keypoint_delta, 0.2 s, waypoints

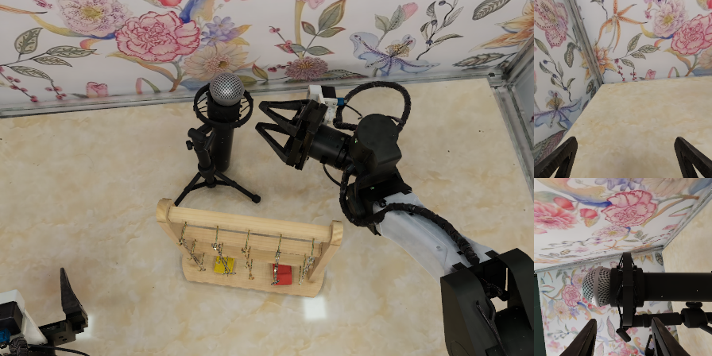R -6 593 360, -90 -4 43, -13 98 -17, 49. L -352 624 97, -31 9 95, 94 19 29, 93. Camera 766, -1 92 39, 100 1 0

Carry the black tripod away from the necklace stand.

R480498505499500501499508496 L500500500
